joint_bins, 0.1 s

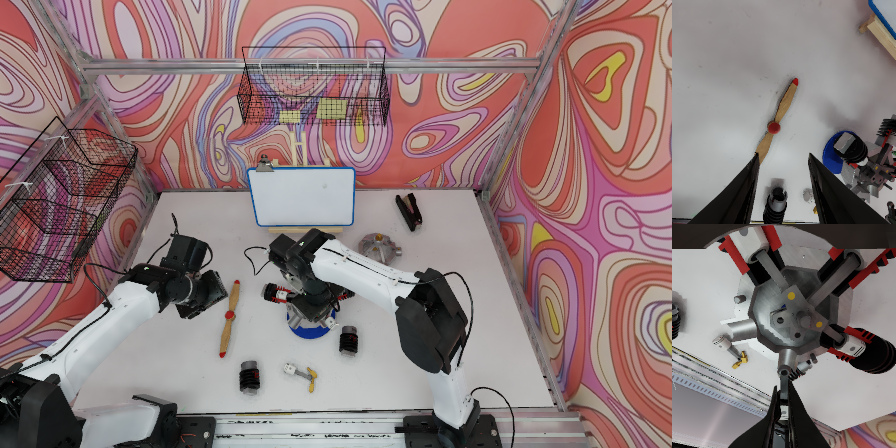R joints 51 114 98 -78 1 7, 232 -27 122, -3 -6 -100, 70 -72 2, 7. L joints -15 72 52 -47 0 -45, 271 233 125, 36 -10 -93, 45 -85 27, 48. Camera -124 -58 881, 64 0 -77, -1 -100 0

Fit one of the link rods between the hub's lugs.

127 128 127 130 128 128 0 128 128 128 128 128 128 139
